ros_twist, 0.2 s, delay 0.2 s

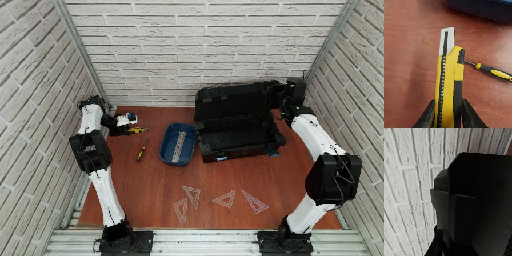R 551 -294 311, 94 8 -34, -33 -5 -94, 17. L 478 380 103, 21 -47 -85, -97 -20 -12, 33. Camera -118 53 878, 62 0 -78, 0 -100 0

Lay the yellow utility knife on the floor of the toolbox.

right_twist: {linear: {x: 0.000, y: 0.000, z: 0.000}, angular: {x: 0.00, y: 0.00, z: 0.00}}
right_gripper: {position: 0.011}
left_twist: {linear: {x: -0.012, y: -0.124, z: 0.030}, angular: {x: 0.01, y: -0.04, z: -0.01}}
left_gripper: {position: 0.000}
